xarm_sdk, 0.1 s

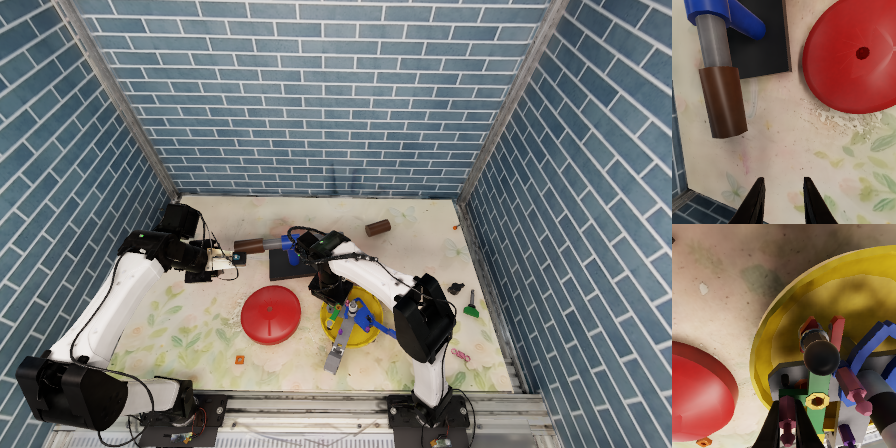R 248 -59 109, -5 -2 -100, -46 -89 5, 10. L 299 235 205, 36 -22 -91, -93 -5 -36, 26. Camera -108 -59 899, 63 -1 -78, 0 -100 2
right.set_servo_cartesian([247.6, -59.1, 108.8, 177.3, 2.1, -27.3])
right.set_gripper_position(92)
left.set_servo_cartesian([299.3, 235.4, 205.5, -158.6, -12.6, -92.1])
left.set_gripper_position(243)

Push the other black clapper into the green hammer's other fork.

right.set_servo_cartesian([252.9, -56.4, 115.0, 180.0, -1.1, -27.7])
right.set_gripper_position(0)
left.set_servo_cartesian([299.3, 235.3, 205.5, -158.6, -12.6, -92.1])
left.set_gripper_position(251)
